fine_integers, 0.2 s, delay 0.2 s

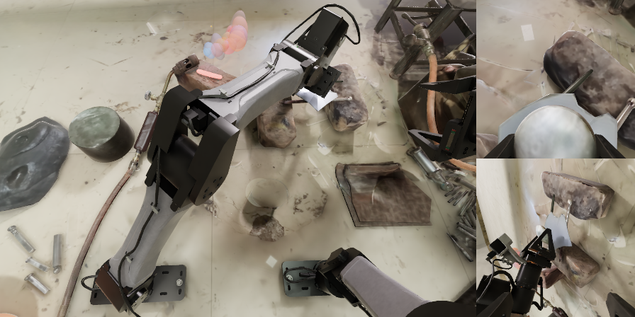R 277 -345 255, 76 20 -62, -60 -14 -78, 83. L 486 -235 131, 55 -51 -66, -67 -74 2, 64. Camera 54 1 555, 41 -3 -91, -3 -100 2
27735,-34469,25477,-18403,14413,-6849,8284,48607,-23539,13134,24394,-9181,10935,6442

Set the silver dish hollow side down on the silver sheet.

27830,-34513,25386,-18400,14422,-6813,8298,48182,-23478,10681,24707,-9566,10653,5368
